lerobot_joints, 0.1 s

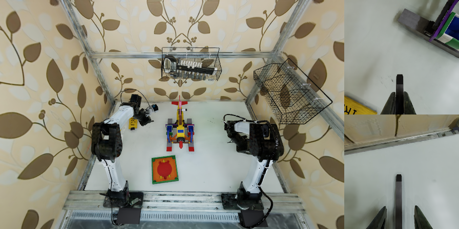R joints 0 113 64 -58 44 112, 272 -422 40, -21 -69 -69, -96 26 3, 33. L joints -4 111 88 -45 19 50, 447 210 117, 31 -36 -88, -85 -53 -9, 9. Camera -124 31 871, 64 3 -77, 2 -100 -2
{"right_j1.pos": 0.0, "right_j2.pos": 113.3, "right_j3.pos": 64.4, "right_j4.pos": -58.5, "right_j5.pos": 44.2, "right_j6.pos": 112.1, "right_grip.pos": 35, "left_j1.pos": -4.5, "left_j2.pos": 111.4, "left_j3.pos": 87.8, "left_j4.pos": -45.0, "left_j5.pos": 19.5, "left_j6.pos": 50.2, "left_grip.pos": 9}

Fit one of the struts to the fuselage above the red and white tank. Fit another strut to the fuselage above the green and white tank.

{"right_j1.pos": -0.9, "right_j2.pos": 113.3, "right_j3.pos": 64.0, "right_j4.pos": -57.7, "right_j5.pos": 47.9, "right_j6.pos": 112.4, "right_grip.pos": 36, "left_j1.pos": -8.0, "left_j2.pos": 113.7, "left_j3.pos": 94.8, "left_j4.pos": -55.5, "left_j5.pos": 22.1, "left_j6.pos": 56.9, "left_grip.pos": 0}
